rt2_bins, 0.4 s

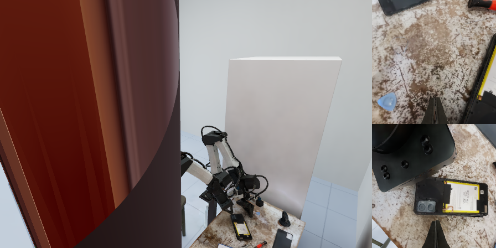R 189 110 59, 48 27 -84, 75 -62 22, 0. L 266 198 19, 51 -22 -83, -32 -95 5, 2. Camera 530 -649 874, -62 70 -36, 75 66 0

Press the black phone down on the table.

0 128 128 128 128 128 128 255 131 131 136 138 187 198 255
